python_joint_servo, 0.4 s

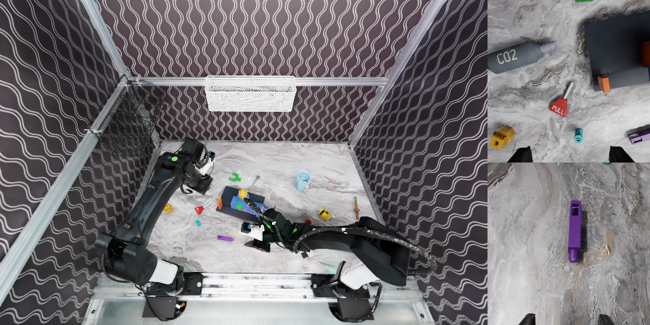R joints 56 90 34 11 -20 -19, 156 33 57, 8 74 -67, 99 -11 0, 40. L joints -16 84 85 -71 0 11, 307 215 227, 33 -8 -94, -44 -89 -8, 53. Camera -104 45 890, 62 1 -79, 1 -100 0
right.servo_j([0.978, 1.570, 0.585, 0.189, -0.348, -0.330])
right.gripper.move(0.040)
left.servo_j([-0.275, 1.472, 1.486, -1.234, 0.005, 0.192])
left.gripper.move(0.053)

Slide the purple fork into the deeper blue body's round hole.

right.servo_j([0.999, 1.664, 0.629, 0.276, -0.331, -0.303])
right.gripper.move(0.039)
left.gripper.move(0.054)
